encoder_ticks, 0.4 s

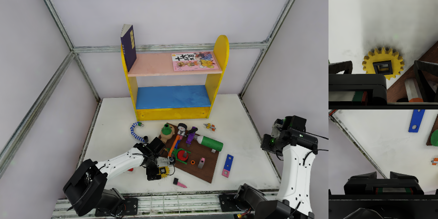R joints -31 61 68 -73 1 -4, 189 -423 220, 35 -23 -91, 48 87 -3, 26. L joints -43 83 45 -43 11 43, 165 104 45, 1 -25 -97, 100 4 0, 92. Camera -118 62 877, 65 -1 -76, -3 -100 -2
1694,2737,2826,1216,2054,2008,26,1554,2991,2564,1563,2173,2537,92

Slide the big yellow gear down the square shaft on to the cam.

1694,2737,2826,1216,2054,2008,27,1539,3011,2563,1587,2172,2524,93
